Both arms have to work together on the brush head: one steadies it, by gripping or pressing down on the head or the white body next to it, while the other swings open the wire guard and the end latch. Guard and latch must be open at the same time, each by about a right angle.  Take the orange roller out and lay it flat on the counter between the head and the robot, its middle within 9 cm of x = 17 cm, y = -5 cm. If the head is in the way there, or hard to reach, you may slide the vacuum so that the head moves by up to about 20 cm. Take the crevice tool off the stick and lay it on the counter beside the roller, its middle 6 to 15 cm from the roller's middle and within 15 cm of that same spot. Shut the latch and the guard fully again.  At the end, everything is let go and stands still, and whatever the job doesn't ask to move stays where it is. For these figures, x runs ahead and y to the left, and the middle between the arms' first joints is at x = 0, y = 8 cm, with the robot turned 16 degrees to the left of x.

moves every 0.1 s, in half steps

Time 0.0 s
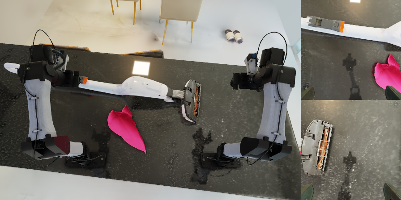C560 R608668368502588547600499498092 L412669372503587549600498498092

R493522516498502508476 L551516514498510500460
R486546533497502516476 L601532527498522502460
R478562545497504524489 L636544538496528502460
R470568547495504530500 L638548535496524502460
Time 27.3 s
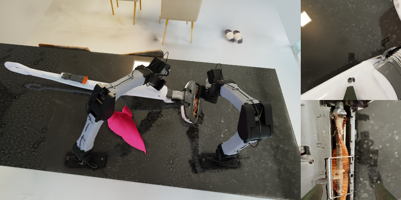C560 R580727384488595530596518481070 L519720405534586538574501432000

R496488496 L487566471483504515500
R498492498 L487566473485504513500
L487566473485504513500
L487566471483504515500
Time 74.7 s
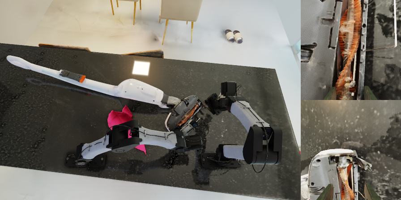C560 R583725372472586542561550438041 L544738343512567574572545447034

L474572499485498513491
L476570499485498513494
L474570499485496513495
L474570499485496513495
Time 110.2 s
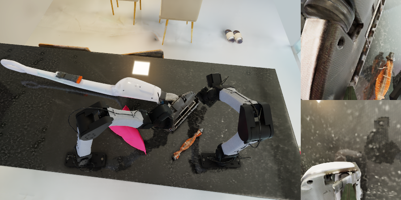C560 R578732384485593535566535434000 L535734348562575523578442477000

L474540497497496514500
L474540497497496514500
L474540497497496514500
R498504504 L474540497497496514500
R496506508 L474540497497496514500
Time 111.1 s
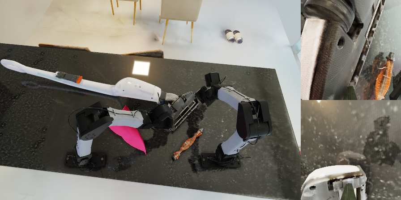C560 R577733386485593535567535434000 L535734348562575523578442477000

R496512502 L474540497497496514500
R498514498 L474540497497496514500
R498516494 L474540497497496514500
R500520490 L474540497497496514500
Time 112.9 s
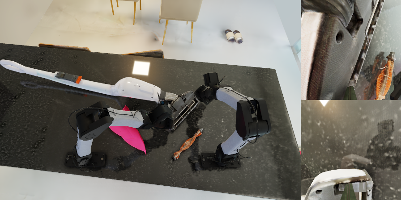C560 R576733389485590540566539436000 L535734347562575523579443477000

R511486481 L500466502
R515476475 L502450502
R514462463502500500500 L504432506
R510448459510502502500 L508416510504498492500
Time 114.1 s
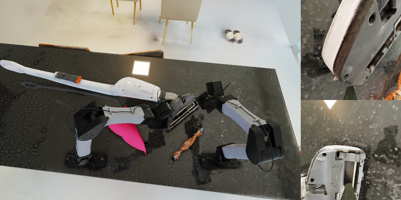C560 R574725375484587546565545439000 L523734346538590519592465483000

R505482478506504500500 L540370534515496471500
R505484478506504500500 L540372532515496471500
R505484478506504500500 L539372530515496471500
R505484478506504500500 L539372530513496469500
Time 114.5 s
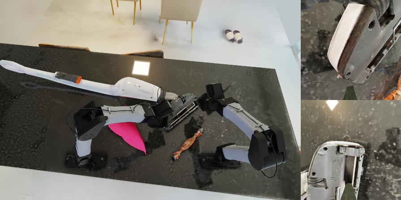C560 R573723372484586549564547439000 L522731347534592520594469484000

R507486482 L541378528512496467500
R507490488 L543380528512496467500
R508492490 L543382526512498467500
R508494490 L543384526512498465500
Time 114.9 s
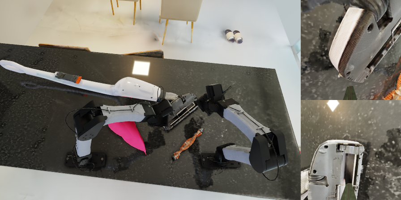C560 R573722371484585550564547439000 L522730347534592521594469485000

R508494492 L543386524512498465500
R508492492 L543388524512498467500
R506492496 L541398520513498469500
R506496498 L529426513509500478500
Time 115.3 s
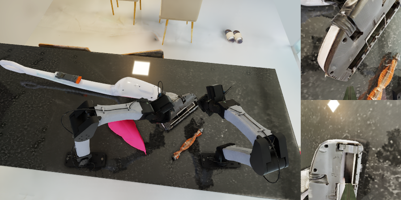C560 R574722370484585551564548439000 L526719350544586525590459484000

R504500498 L512466505504500490500
L504494502
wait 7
L500504498
L500504498
L500504498
L500504498
L500504498
hold
hold
hold
R518482495494488490540 L455480520496490510540
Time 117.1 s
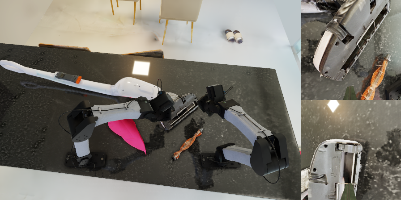C560 R574722370485585550564548439000 L527716351546585527589457483000

R538464492489474479540 L412454540495480522540
R544434506495462472540 L381432562497472526540
R539414522501452472540 L377406572505470522533
R539420518499446470540 L371410574507466516523
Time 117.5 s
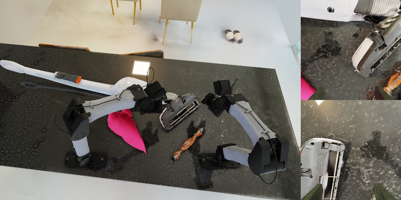C560 R583715365493592538577529444076 L507710358525594525596474500068

R543428516494444468523 L365428574507462514507
R545432516494444468508 L357452573505458512500
R547432516494444466500 L353466569502454510500
R551432516494446464500 L351472567502452508500
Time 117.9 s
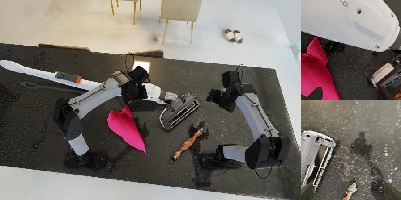C560 R590707364498595530591515460091 L488703370515595528596479521072

R555432515494446462500 L347480561500452510500
R539452518499460472500 L345488557498454510500
R523472521501474482500 L344492555497454512500
R511486518502486492500 L346490553495456512500
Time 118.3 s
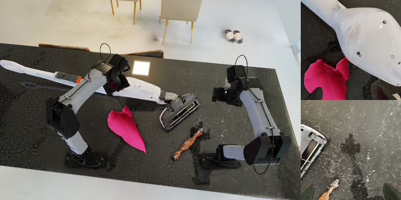C560 R596699364506596526598500480091 L460701383502596527584483551072

R507490516502492496500 L350486555497456512500
R505488516 L353490563497458512500
R503488516 L353504561491458512500
R503490512 L353512559491458514500
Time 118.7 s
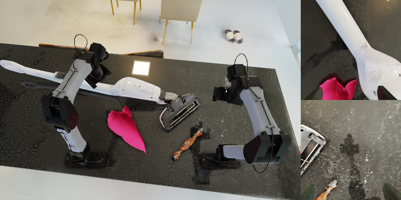C560 R597699365506596527598499482091 L438699392494596526569485571072

R502494508 L353514557491458514500
R500498504 L354518555495458512500
L352522555499456512500
L352528553501454512500
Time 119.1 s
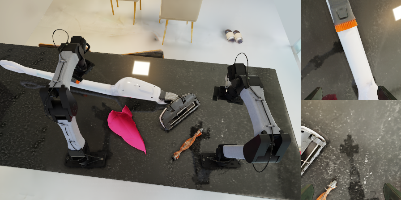C560 R597698366506596527598498483091 L414701403485596522549488586072

L352530555501452512500
L364530551501452512500
L376532544500454510500
L405536527498470508500
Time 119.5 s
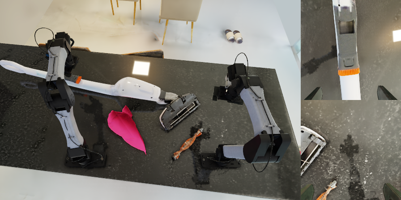C560 R597698366506596527598498483091 L389705415476595519524487596072

L427538516496482506500
L458528506494494506500
L478516503496498506500
L490508498496500506500
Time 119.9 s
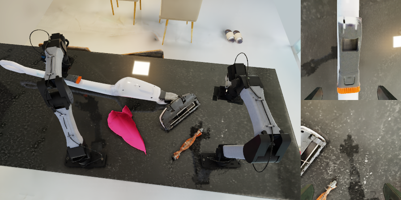C560 R597698366506596527598498483091 L383709416475595518519487597072

L492506498496500506500
L492506496494500506500
L492506496494500506500
L494508496494500504500
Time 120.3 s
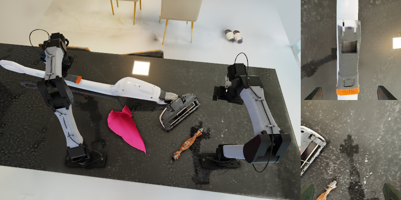C560 R597698366506596527598498483091 L382708417473595518518487597072

L498510494
L500508494
L502502496
hold
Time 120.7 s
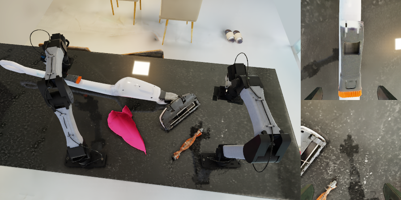C560 R597698366506596527598498483091 L382709416472595516518489598072

hold
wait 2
L496516504
L492530508498502500500
L486546509496502498500
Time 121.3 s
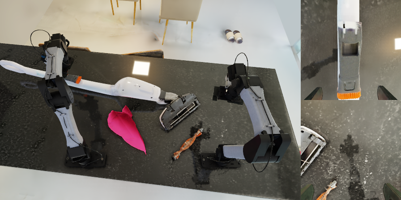C560 R597698366506596527598498483091 L381711417472594517519489597072

L484558505492502498500
L482558501492500498500
L482554499492500498500
L484546497494500498500
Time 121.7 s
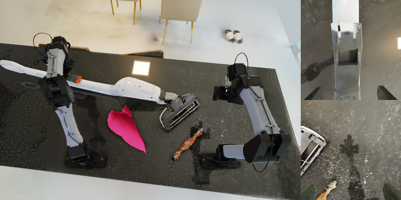C560 R597698366506596527598498483091 L380717419472595515521491597072

L488534495494500498500
L490530492494500498500
L490530494
L488530495
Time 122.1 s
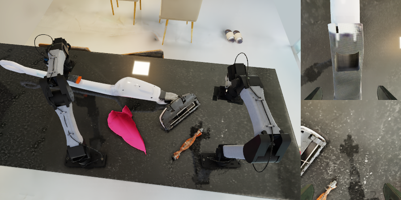C560 R597698366506596527598499483091 L379720419472595513522493597072

L488532495
L488534493494498496500
L490532492494498496500
L492526494
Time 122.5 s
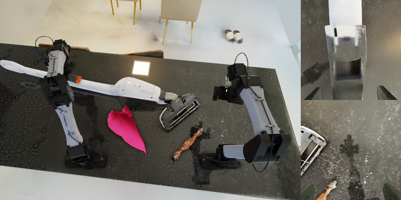C560 R597698366506596527598499483091 L378724419472595512521494597072

L494512494
L494504496
L494504496
L494504496
L496504496
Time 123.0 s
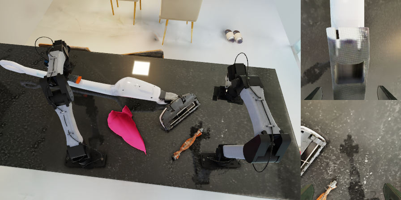C560 R597698366506596527598499483091 L377724419472595511521495598072

L500504498
L502504498
L504504498
L504502498
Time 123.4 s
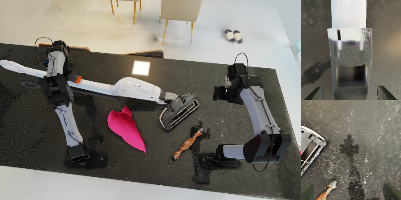C560 R597698366506596527598499483091 L377725419473596511521495598072

hold
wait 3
L500496500
L500496500
L500496500
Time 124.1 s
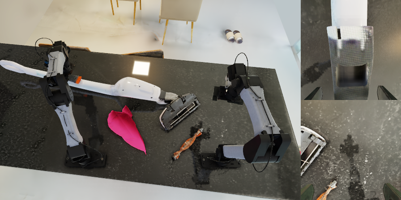C560 R597698366506596527598499482091 L377726419474596511521495598072

L500494502
L500494502
L500494500
L500494500
L500494500
L500494500
L500494500
L500494502
L500494500500500502492
L500494502502500502492
L500494502502500502484
L500496500500500500484
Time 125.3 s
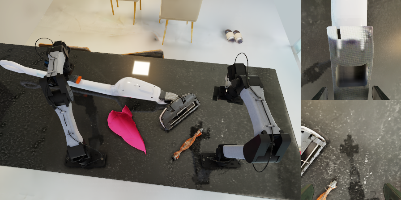C560 R597698366506596527598499482091 L377726419474596511521495598058

L500496500500500500484
L500496502502500500484
L500496500500500502484
L500496500500500500492
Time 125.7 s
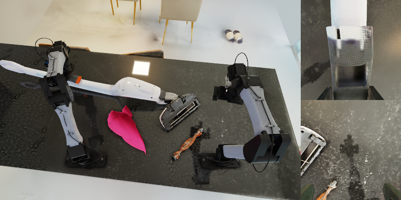C560 R597698366506596527598499482091 L377726419474596511521495598048

L500496500500500500492
L500496500500500502492
L500496502
L500496500
L498496500
L500496502
L500496502
L498496502
L496496502
L496496502
L498496502
L498496502
L496496502
L496498500
hold
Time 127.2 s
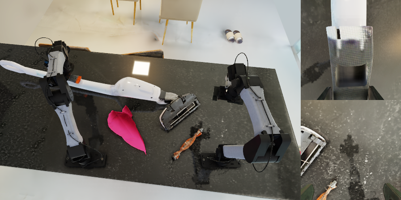C560 R597698366506596527598499482091 L377725419473596511521495598048

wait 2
L498490500
L498480500
L500474500
L504482500
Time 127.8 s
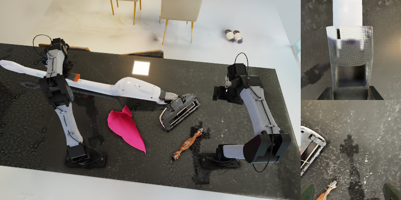C560 R597698366506596527598499482091 L376720419470595512520494598048

L510478496502500494490
L512470493506502492490
L514462489508502492490
L513448485510502490490
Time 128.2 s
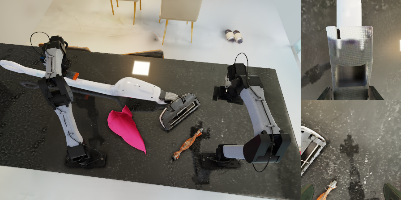C560 R597698366506596527598499482091 L376714418469594514520492598048

L513464487508502490490
L512490493503502488490
L510510498499502488490
L510518498499502488490
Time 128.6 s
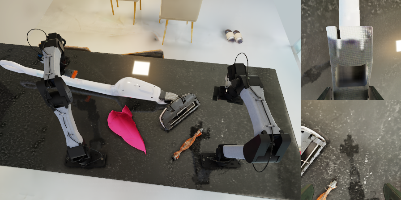C560 R597698366506596527598499482091 L377709417469594516521490597048

L510518500499502488490
L510518498499502488490
L508516498500502490490
L506516498498502492490
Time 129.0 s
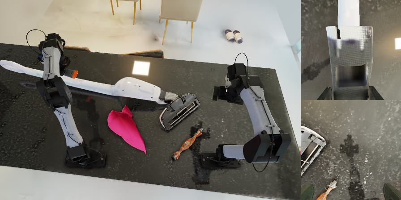C560 R597698366506596527598499482091 L377710417472595517520489597048

L504512498
L504508498
L502508498
L500506498
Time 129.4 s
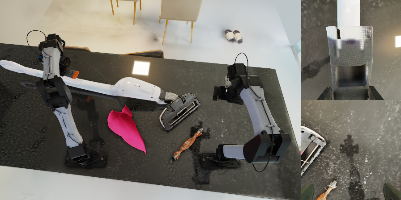C560 R597698366506596527598499482091 L378711417475595517521489597048

hold
hold
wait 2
L545496470498520502490
L591490440496540502490
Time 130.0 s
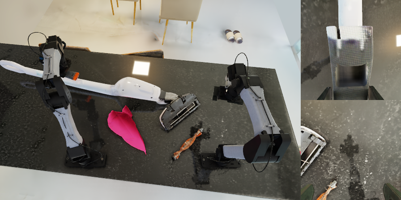C560 R597698366506596527598499482091 L378713416475595516522489597048

L630472416496556502490
L653448425504566504490
L653452425504570502490
L646466421500570502490
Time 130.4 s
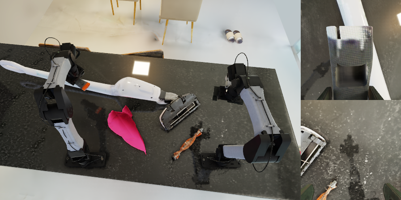C560 R597698366506596527598499482091 L400708401479595521550492586048

L644482419496568502490
L646486419498568502490
L646492419500568500490
L644498419500566500490
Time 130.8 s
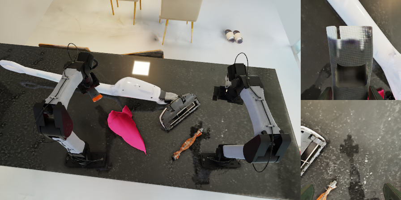C560 R597698366506596527598499482091 L426706384488596526581494558048

L644508419500564500490
L644516419500562498490
L642518417500560498490
L640518415500560498490
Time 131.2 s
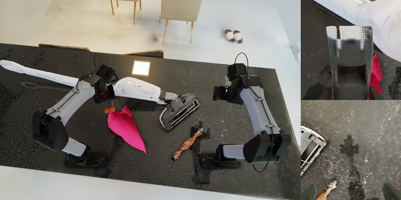C560 R597698366506596527598499482091 L450708370498596529597495526048

L640518413500560498490
L640520413500558498490
L638520411500556498490
L638522411500556498490
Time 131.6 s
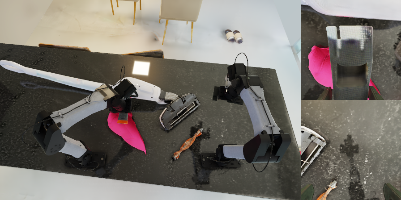C560 R597698366506596527598499482091 L474710356510595529599493489048

L636530411498556502490
L636536411496554504490
L642534415496556504490
L652524421500558498490
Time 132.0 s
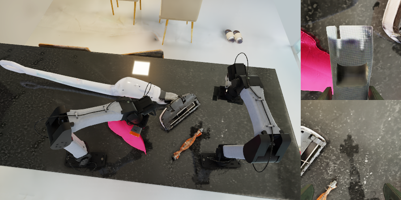C560 R597698366506596527598499482091 L495717342516596523591495459048

L655526425496552498490
L652534423492548502490
L649548427490544504490
L641558429490544504490
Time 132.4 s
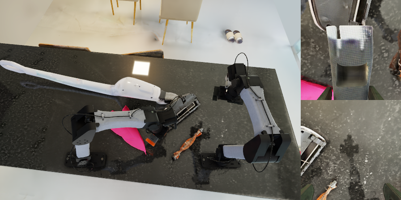C560 R597698366506596527598499482091 L516722332519597517579495440048

L605558445492532502490
L574554460494520500490
L543554474496510500490
L529558483
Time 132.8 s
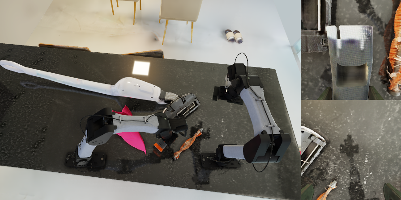C560 R597698366506596527598499482091 L529732327520597512572494430048

L519546483
L503538482498504504490
L499530480496504506490
L499526480496504506490
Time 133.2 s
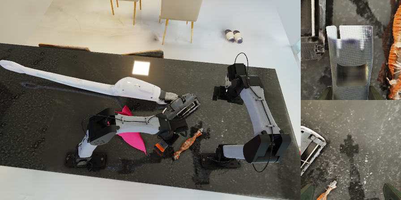C560 R597698366506596527598499482091 L530734327522597512571493430048

L501524482496504504490
L501524482498504504490
L501522484
L498514490
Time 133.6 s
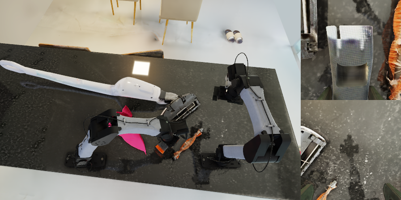C560 R597698366506596527598499482091 L530737325520597512570494429048

L500506496
hold
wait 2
L500506502
L500512502
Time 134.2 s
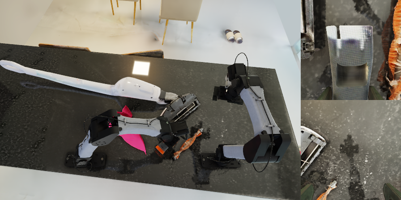C560 R597698366506596527598499482091 L531737325521597511570493429048

L498514500
L496518500
L496518500
L498514500
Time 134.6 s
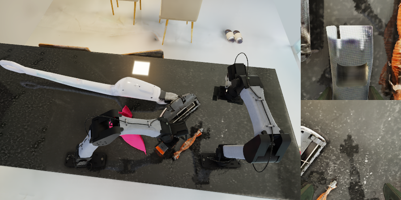C560 R597698366506596527598499482091 L531740325521597511570494429048

L496516500
L498516500
L496514500
L496516500
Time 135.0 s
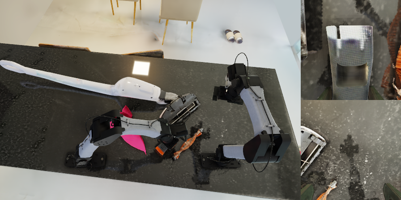C560 R597698366506596527598499482091 L531742325520597511570494429048

L498516500
L498514500
L496516500
L496520500
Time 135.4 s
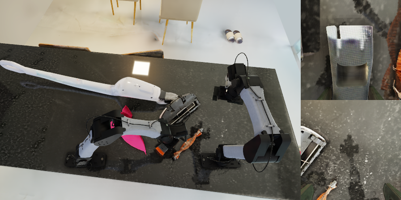C560 R597698366506596527598499482091 L531743325522597511570492429048

L500500500500500500490
L500500500
hold
hold
L500500500500500500516
